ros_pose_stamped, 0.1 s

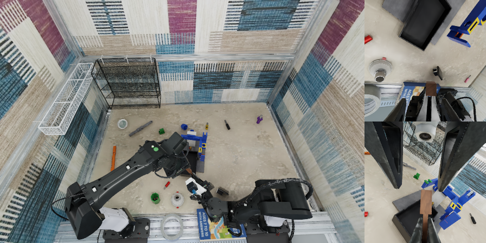R 180 6 151, 90 42 -6, 40 -80 45, 5. L 192 46 192, 12 -40 -91, 41 -81 41, 44. Camera -112 48 915, 62 0 -79, -3 -100 -2
right_pose: {position: {x: 0.1800, y: 0.0058, z: 0.1506}, orientation: {x: 0.654, y: 0.317, z: 0.687, w: 0.009}}
right_gripper: {position: 0.0052}
left_pose: {position: {x: 0.1920, y: 0.0457, z: 0.1919}, orientation: {x: 0.952, y: 0.217, z: 0.015, w: 0.214}}
left_gripper: {position: 0.0439}

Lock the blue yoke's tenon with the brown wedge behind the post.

right_pose: {position: {x: 0.1800, y: 0.0058, z: 0.1507}, orientation: {x: 0.654, y: 0.317, z: 0.687, w: 0.009}}
right_gripper: {position: 0.0000}
left_pose: {position: {x: 0.1987, y: 0.0385, z: 0.1930}, orientation: {x: 0.948, y: 0.218, z: 0.025, w: 0.230}}
left_gripper: {position: 0.0442}
